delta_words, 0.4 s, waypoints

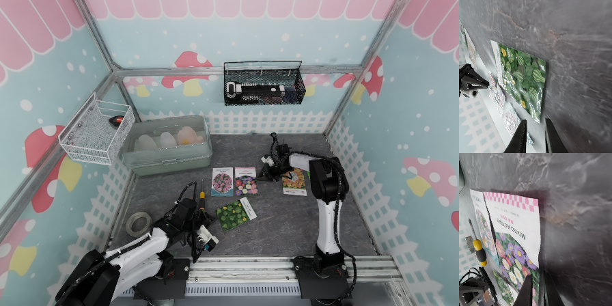R 158 864 532, -72 69 0, 69 72 1, 11. L -67 835 299, 65 68 35, -59 74 -33, 19. Camera 881, 0 78 63, 100 -1 0

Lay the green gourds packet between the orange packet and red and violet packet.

R right 12 up 12 near 12 tipnear 4 tipright 1 open 1 L right 9 down 4 away 8 tipaway 2 ccw 1 tipright 1 open 1
